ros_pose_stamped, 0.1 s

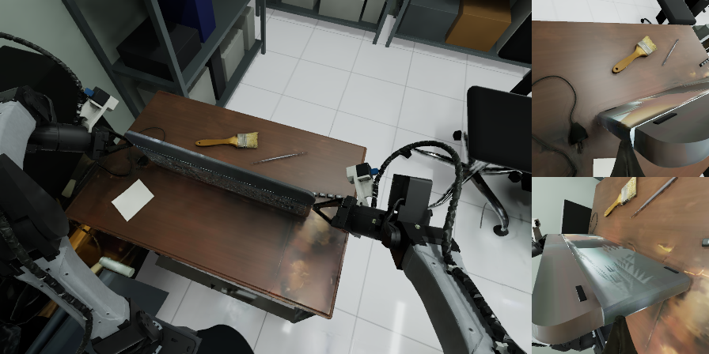R 365 -21 134, 15 86 -48, 25 -51 -83, 0. L 358 454 144, 57 -49 -66, -32 -87 37, 0. Camera 108 1 705, 44 17 -88, 36 -93 0
right_pose: {position: {x: 0.3650, y: -0.0207, z: 0.1344}, orientation: {x: -0.858, y: -0.073, z: -0.130, w: 0.492}}
right_gripper: {position: 0.0000}
left_pose: {position: {x: 0.3578, y: 0.4541, z: 0.1437}, orientation: {x: 0.907, y: -0.088, z: 0.338, w: 0.235}}
left_gripper: {position: 0.0000}

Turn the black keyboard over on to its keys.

right_pose: {position: {x: 0.3295, y: -0.0021, z: 0.1408}, orientation: {x: -0.858, y: -0.074, z: -0.037, w: 0.508}}
right_gripper: {position: 0.0003}
left_pose: {position: {x: 0.3311, y: 0.4192, z: 0.1356}, orientation: {x: 0.917, y: -0.027, z: 0.270, w: 0.293}}
